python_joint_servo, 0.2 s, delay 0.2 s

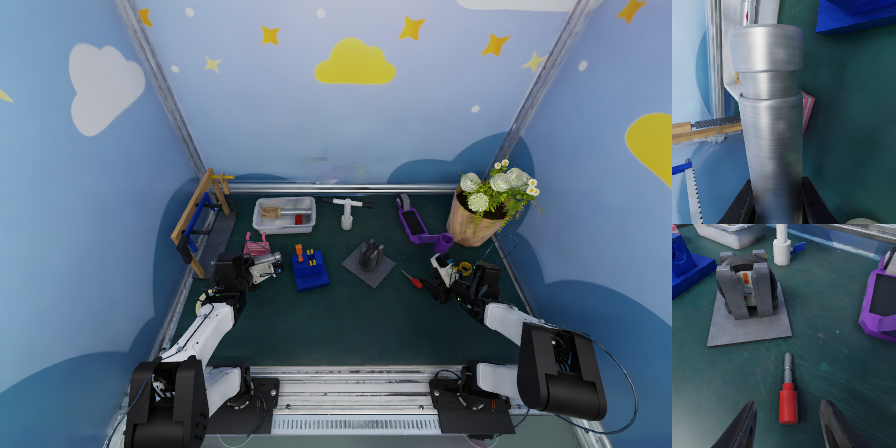R joints -9 73 21 11 -41 -30, 307 -242 89, 68 56 -48, 64 -77 0, 43. L joints 2 63 27 1 -1 77, 331 316 121, 82 4 -57, -54 -23 -81, 31. Camera -142 54 870, 65 0 -76, 0 -100 0
right.servo_j([-0.164, 1.276, 0.372, 0.194, -0.721, -0.517])
right.gripper.move(0.043)
left.servo_j([0.032, 1.102, 0.469, 0.020, -0.013, 1.351])
left.gripper.move(0.031)

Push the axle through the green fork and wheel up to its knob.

right.gripper.move(0.042)
left.servo_j([0.072, 1.029, 0.848, -0.441, 0.284, 1.154])
left.gripper.move(0.020)
